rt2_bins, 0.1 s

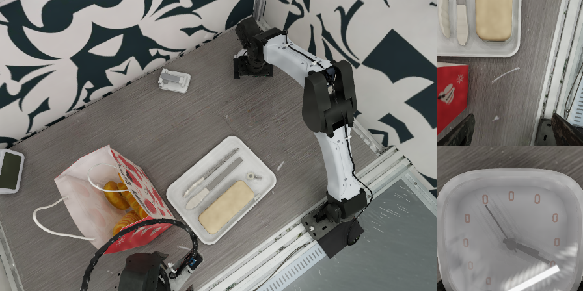R 534 -385 15, 26 -17 -95, -51 -86 1, 85. L 122 144 138, 7 -34 -94, -99 -17 -1, 86. Camera 157 0 756, 27 -17 -95, -55 -83 0

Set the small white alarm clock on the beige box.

0 128 128 128 128 128 128 134 128 128 128 128 128 128 14
